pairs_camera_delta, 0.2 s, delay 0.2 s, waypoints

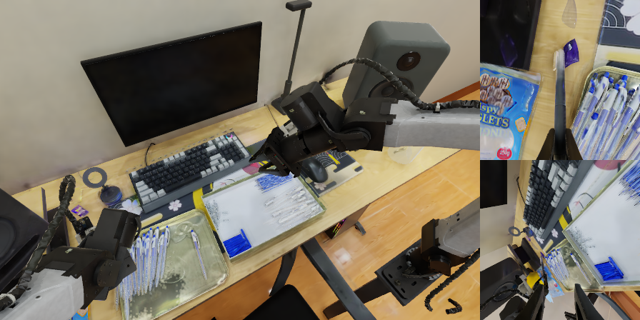R 43 10 567, -68 33 66, 66 67 34, 32. L -305 247 541, -47 35 81, 73 -36 58, 12. Camera 644, 0 -64 -77

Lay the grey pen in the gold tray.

R: position x=+0 y=+0 z=+1 rotation rx=-0.3 ry=+0.0 rz=+0.3 grip=+1 | L: position x=+6 y=-12 z=+4 rotation rx=-0.2 ry=+0.8 rz=-0.7 grip=-12
